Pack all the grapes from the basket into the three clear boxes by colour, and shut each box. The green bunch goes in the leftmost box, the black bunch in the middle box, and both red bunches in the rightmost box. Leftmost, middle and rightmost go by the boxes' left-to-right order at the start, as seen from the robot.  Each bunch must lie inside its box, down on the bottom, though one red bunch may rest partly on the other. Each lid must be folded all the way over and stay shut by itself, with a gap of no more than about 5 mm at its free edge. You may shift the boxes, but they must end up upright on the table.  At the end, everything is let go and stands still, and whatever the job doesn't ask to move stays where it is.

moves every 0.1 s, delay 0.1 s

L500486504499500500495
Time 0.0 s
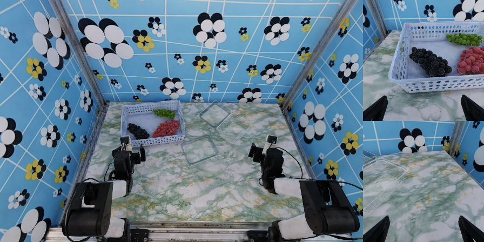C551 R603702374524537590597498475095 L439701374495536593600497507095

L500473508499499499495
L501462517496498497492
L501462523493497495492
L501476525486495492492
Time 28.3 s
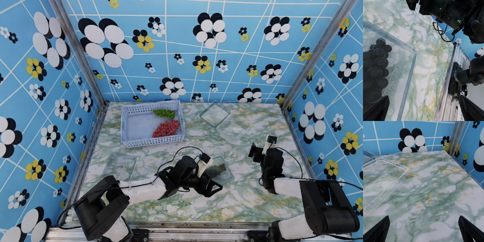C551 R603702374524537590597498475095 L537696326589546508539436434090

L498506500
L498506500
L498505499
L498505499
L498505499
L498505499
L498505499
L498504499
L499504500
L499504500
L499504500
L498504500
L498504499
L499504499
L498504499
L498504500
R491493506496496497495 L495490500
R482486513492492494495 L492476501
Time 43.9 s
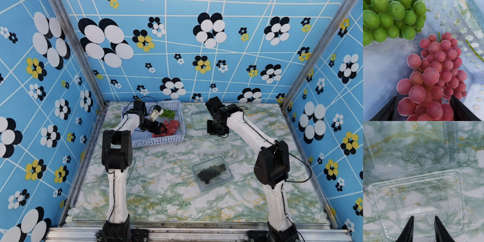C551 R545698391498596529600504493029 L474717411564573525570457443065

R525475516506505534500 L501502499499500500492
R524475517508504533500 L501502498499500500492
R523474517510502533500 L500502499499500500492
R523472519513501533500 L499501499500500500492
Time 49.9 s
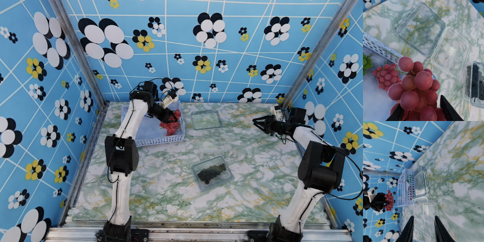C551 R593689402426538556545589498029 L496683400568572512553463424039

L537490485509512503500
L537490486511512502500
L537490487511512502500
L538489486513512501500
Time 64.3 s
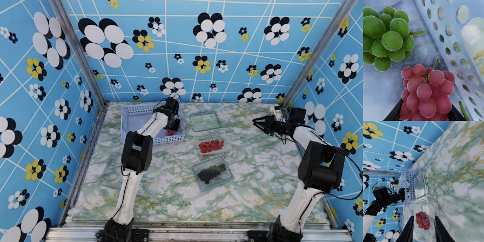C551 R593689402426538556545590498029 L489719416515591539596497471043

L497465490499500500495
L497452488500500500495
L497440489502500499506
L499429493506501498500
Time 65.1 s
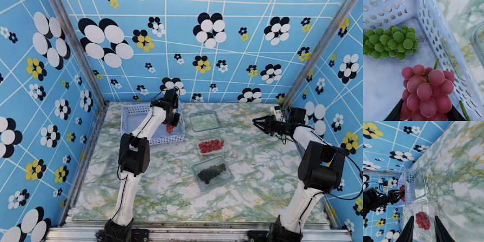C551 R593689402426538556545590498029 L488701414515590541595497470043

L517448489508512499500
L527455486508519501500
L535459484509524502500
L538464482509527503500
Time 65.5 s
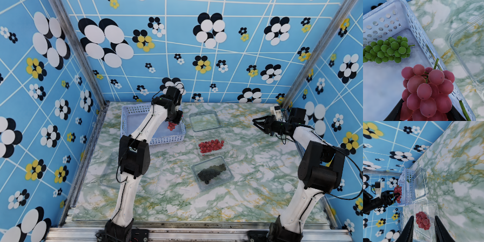C551 R593689402426538556545590498029 L494695412518589542592500461043

L539466482509528503500
L538468482509529502500
L538469483509529502500
L539469484510530502500
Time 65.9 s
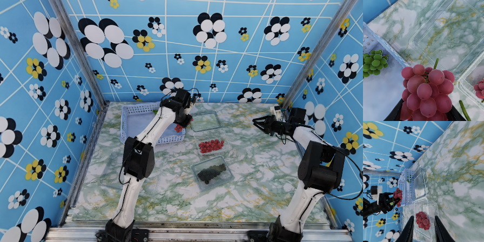C551 R593689402426538556545590498029 L506694406525589539579505439043

L540470484511530501500
L541475483511530501500
L541479483511530501500
L541480485512530500500
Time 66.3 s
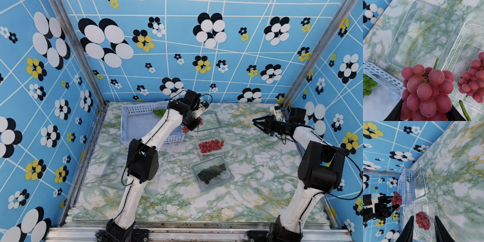C551 R593689402426538556545590498029 L518691401532587537559512420043

L541481486512530500500
L540487488512528500500
L538493489511526500500
L527497493508520499500
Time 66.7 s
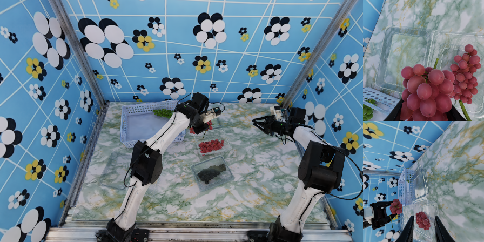C551 R593689402426538556545590498029 L530689395539585535536521409042

L520505495505516499500
L515509497504512499500
L513512497503510499500
L509514498501508500500
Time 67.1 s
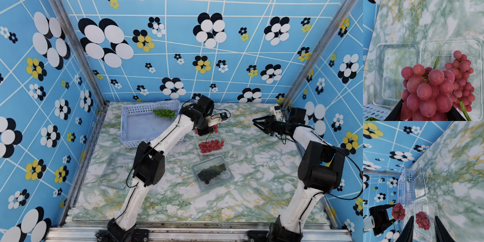C551 R593689402426538556545590498029 L536692394543584533522526406042

L508512498500506499500
L507509498500505499500
L506507498500505498500
L505507498500504498500
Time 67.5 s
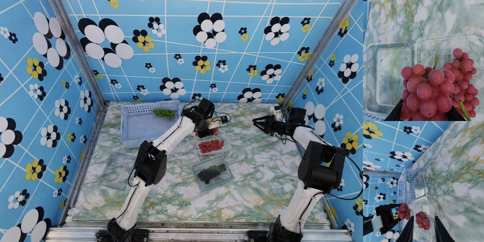C551 R593689402426538556545590498029 L537696394542585532520526405042

L505509497500504498500
L505508497500504498500
L505504498500504498500
L506499498501504498500
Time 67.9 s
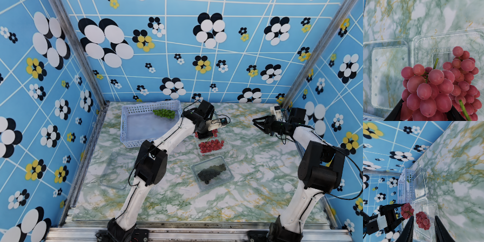C551 R593689402426538556545590498029 L536699393542586531519525405042

L505498498501504498500
L505497498501503498500
L505497498500503498500
L504498498500503498500
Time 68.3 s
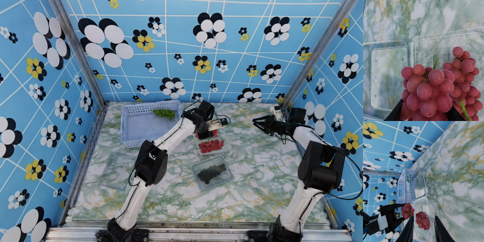C551 R593689402426538556545590498029 L537700393542585531519525405042

L504498498500503498500
L503498499
L502499499
hold
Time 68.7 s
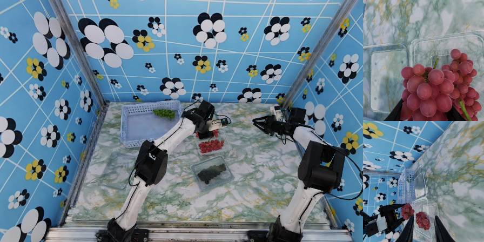C551 R593689402426538556545590498029 L538699393544585530517525405042

hold
hold
hold
L504508499
L509516497500500499500
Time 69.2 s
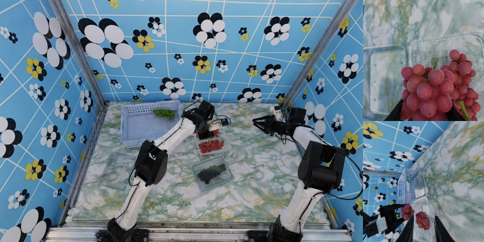C551 R593689402426538556545590498029 L538699393544585530516525405042

L511523498
L511525501
L509520505
L506517507
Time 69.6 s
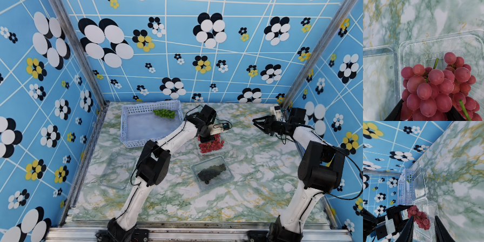C551 R593689402426538556545590498029 L541706391545585528514525404042

L504514506
L504512505
L503511504
L503512503
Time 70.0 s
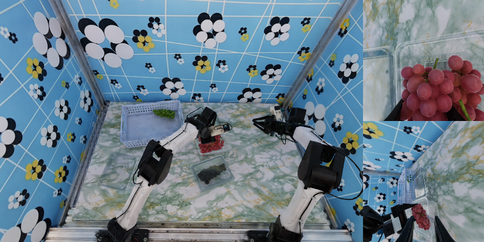C551 R593689402426538556545590498029 L542710393546584529514525404042

L502512503
L501510502
L501509501499497500514
L500509501499497500512
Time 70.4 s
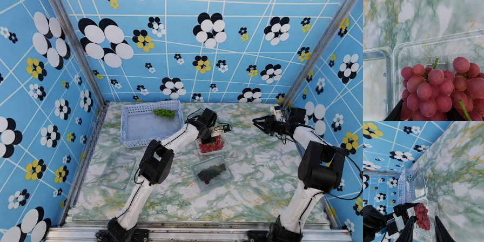C551 R593689402426538556545590498029 L543712393546584530514526404045

L500509501499498501507
L499508500
L499508500498498501500
L498507500498498501500
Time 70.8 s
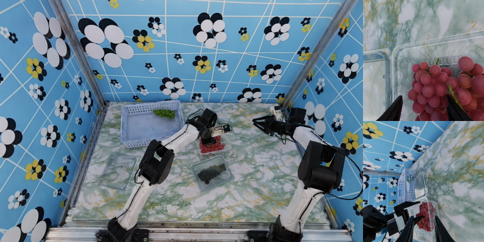C551 R593689402426538556545590498029 L543712393547583530515526405054

L498507500498498501500
L498507500498498501500
L498506500
L499505500
L498503501
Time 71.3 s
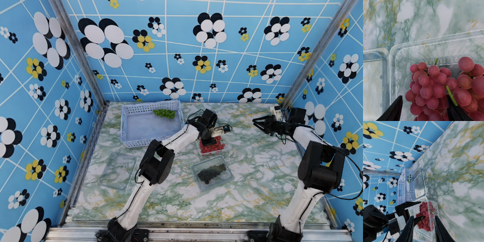C551 R593689402426538556545589498029 L544713393546584529515525404054

L498502501
L498501500
L498500500
L498501500
L498500500
L498500500
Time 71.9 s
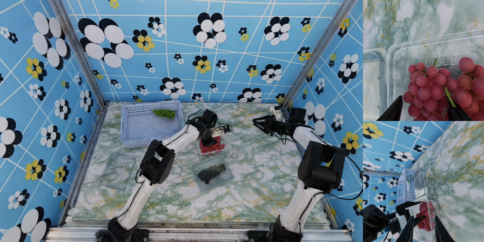C551 R593689402426538556545589498029 L544714393546584529516524404054

hold
hold
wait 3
R489502507502497498540 L497485498
R479505514504493497540 L494471496
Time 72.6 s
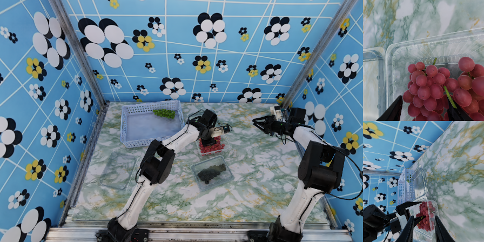C551 R593689402426538556545589498038 L543714393545584529516524404054

R470507520505490496540 L489458495500497499500
R466510521506489496522 L487446495500495497500
R466511518506489496513 L484438500500488494508
R469511517506489496500 L482433507499482491508
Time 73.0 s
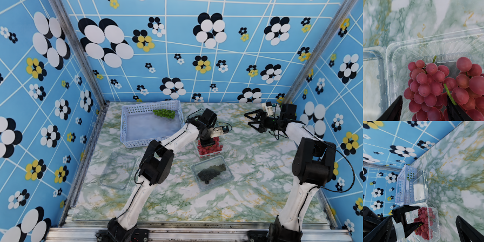C551 R584691408422538550547588506089 L540712391541587526518520404056

R469510518506489496500 L479437514499477489505
R468510518506489496500 L477445516498475488500
R466511516505489496500 L476453514497474488500
R465512515505489497500 L478455513497474488500
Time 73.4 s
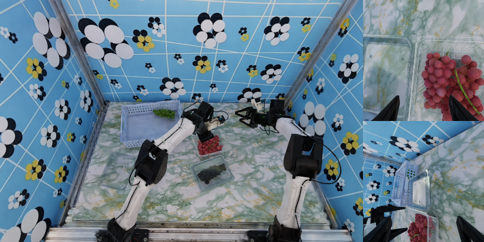C551 R574693415418537544549585518089 L534702394539587530538514409062

R466513514505489497500 L479454514497473488500
R467514513505489497500 L480452514498473487500
R467516511504489497500 L479453515499473486500
R466518509504489498500 L478457513499473487500
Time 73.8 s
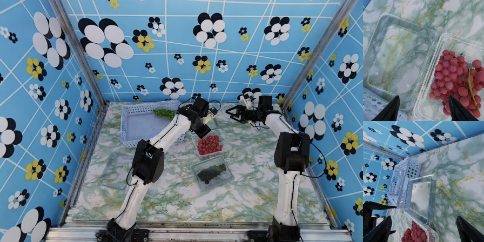C551 R563696421415537538549582529089 L528697397536587534561505421062

R468524506502491498500 L477460513499473487500
R470530504501493499500 L478461514500473486500
R480524501499496500500 L478462514501473486500
R490515501 L478463515501473486500
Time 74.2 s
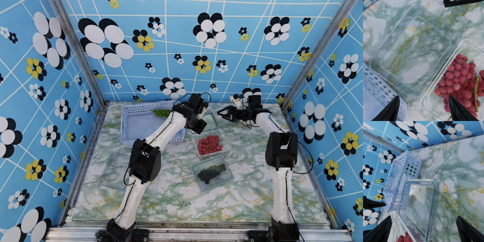C551 R553702423413538531548580535089 L521695400533587537580495440062

R498504502 L478467514501473486500
R499499503 L478471514501473486500
R500499502 L478472514501473486500
R500499502 L478471515502473486500
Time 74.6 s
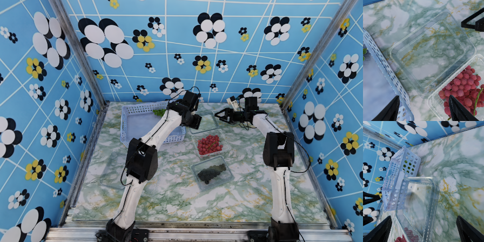C551 R551705423412538529547581535089 L514693404530586541592485463062

L478469517503473485500
L478470516504472485500
L478470516504472485500
L478469516504473486500
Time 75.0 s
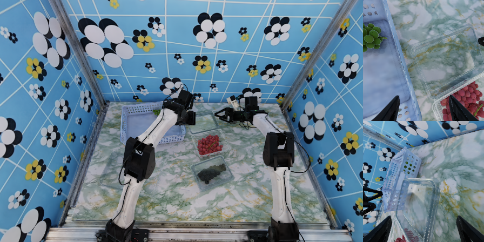C551 R551704423412538530547580537089 L507694407525586545597475493062

R500502500 L478469517505473485500
R500502500 L477469517505473485500
R500502499 L477470518506473485500
L477471517506473486500
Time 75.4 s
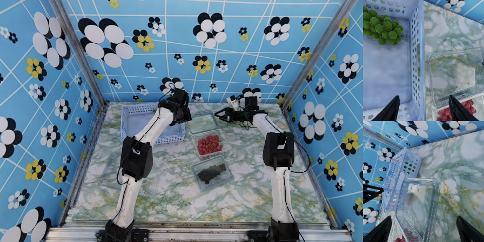C551 R551704424412538530547580537089 L500693411522585548592466519062

L477474517506473486500
L477476517506473486500
L476480517506473485500
L476482517506473485500
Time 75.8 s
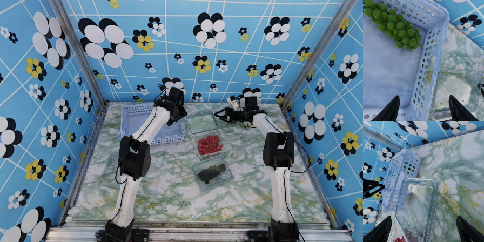C551 R551704424412538530547580537089 L495694414517584552582458540062

L476485517506473485500
L477485518507473485500
L477488518507472486500
L476492518507472486500
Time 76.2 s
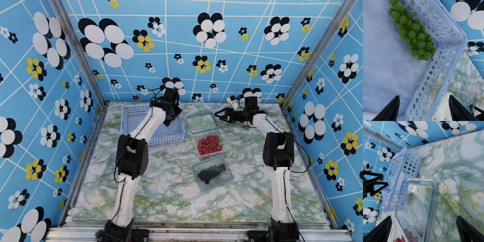C551 R551704424412538530547580537089 L487697418512583555561450562062

L476494518507473486500
L476499517506474486500
L481496514506480489500
L486497514506484492500
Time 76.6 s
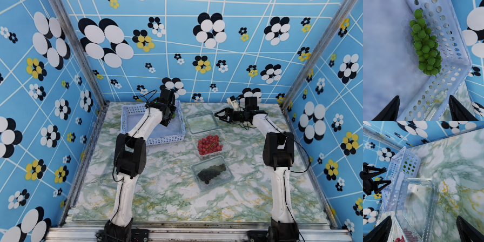C551 R551705423412538530547580536089 L480699421507581558538444573062

L489499514506488494500
L491502513505490494500
L490506512504491495500
L489508511503492496500
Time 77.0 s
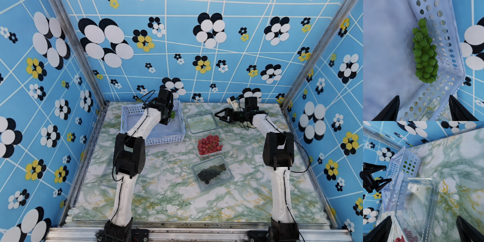C551 R551705423412538530547580536089 L479699424506579561527440575062

L489507510503493497500
L492503509503495498500
L493503509503496499500
L495503510503497499500
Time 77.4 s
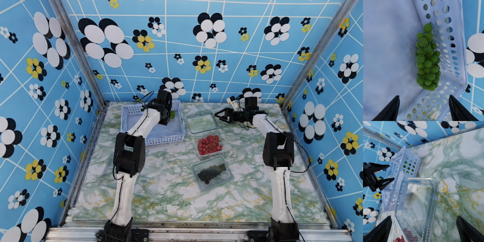C551 R551705423412538530547580536089 L477702425505579561522440576062

L495501509504498500500
L495497509504498500500
L495492509505498500500
L495492508504499500500
